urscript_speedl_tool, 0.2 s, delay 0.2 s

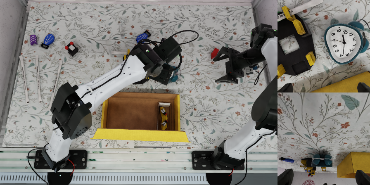R 321 767 348, -52 85 3, -2 2 -100, 90. L 68 749 331, 13 94 30, 92 0 -40, 82. Camera 867, 1 95 31, 100 -1 0

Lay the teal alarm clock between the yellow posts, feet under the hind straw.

speedl(in_tool([0.000, 0.002, 0.001, 0.00, 0.00, 0.00]), a=5) # right
rq_move(0) # right
speedl(in_tool([-0.031, 0.051, 0.004, 0.01, 0.15, -0.36]), a=5) # left
rq_move(8) # left
